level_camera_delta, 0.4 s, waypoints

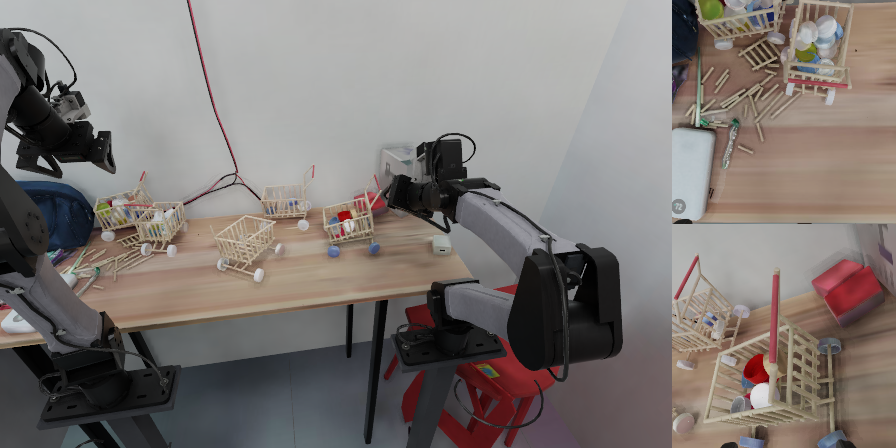R 131 426 696, -38 49 78, 88 44 15, 45. L -472 309 608, -5 89 45, 99 -1 14, 92. Camera 610, 0 58 81, 100 0 0

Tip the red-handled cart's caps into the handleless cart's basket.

R501485504507503502499
